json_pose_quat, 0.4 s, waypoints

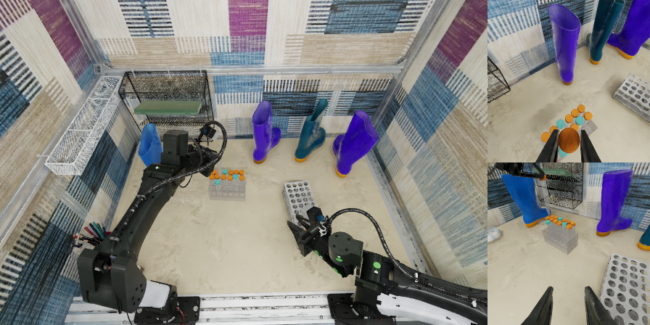R 196 -94 211, 79 55 -28, 56 -83 -3, 32. L 403 148 284, 66 -56 -50, -64 -77 1, 20. Camera -114 60 889, 62 0 -78, -2 -100 -1
{"right": {"position": [0.196, -0.094, 0.211], "rotation": [0.188, -0.766, -0.226, -0.571], "gripper": 0.032}, "left": {"position": [0.403, 0.148, 0.284], "rotation": [0.174, 0.814, -0.294, 0.470], "gripper": 0.020}}

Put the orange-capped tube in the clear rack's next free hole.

{"right": {"position": [0.172, -0.156, 0.167], "rotation": [0.048, -0.804, -0.059, -0.590], "gripper": 0.033}, "left": {"position": [0.406, 0.189, 0.265], "rotation": [0.196, 0.802, -0.323, 0.463], "gripper": 0.013}}
